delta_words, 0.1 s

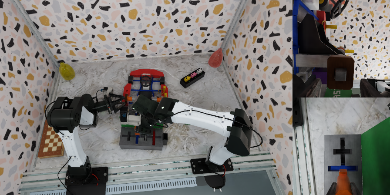R -51 755 310, -47 88 1, 5 1 100, 19. L -138 797 491, 96 0 30, -1 -100 4, 54. Camera 910, -1 84 54, 100 2 0

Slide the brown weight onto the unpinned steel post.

R up 34 tipright 1 close 13 L left 19 cw 1
